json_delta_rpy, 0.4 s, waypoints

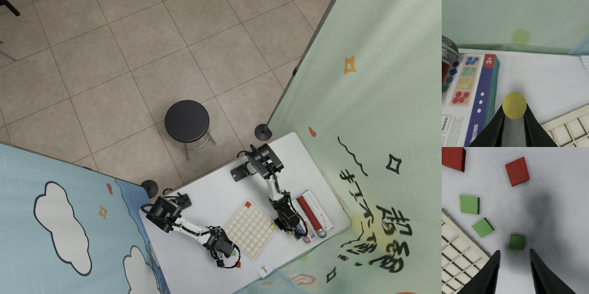R 258 -94 28, 21 -2 -98, -24 -97 -3, 46. L 372 257 41, 71 4 -70, 7 -100 1, 28. Camera 133 -10 1358, -22 11 -97, 46 89 0

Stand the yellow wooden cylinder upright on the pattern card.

{"right": {"position": {"x": -0.1, "y": 0.0, "z": 0.0}, "grip": 0.49}, "left": {"position": {"x": 16.2, "y": -7.0, "z": 35.8}, "rotation": {"roll": 0.8, "pitch": -5.7, "yaw": -1.4}, "grip": 0.18}}
